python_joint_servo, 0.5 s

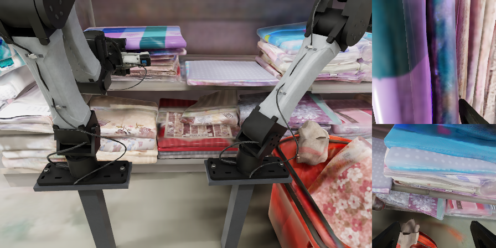R joints -66 123 141 -82 -40 -66, 289 -581 199, 73 -5 -68, 9 -98 18, 92. L joints -4 77 15 66 11 87, 364 140 106, 96 -27 7, 6 -4 -100, 65. Camera -415 3 319, 84 -8 -54, -8 -100 3
right.servo_j([-1.151, 2.138, 2.465, -1.428, -0.702, -1.145])
right.gripper.move(0.092)
left.servo_j([-0.073, 1.351, 0.264, 1.154, 0.192, 1.527])
left.gripper.move(0.065)

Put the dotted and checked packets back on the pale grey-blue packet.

left.servo_j([-0.075, 1.356, 0.287, 1.158, 0.198, 1.528])
left.gripper.move(0.064)
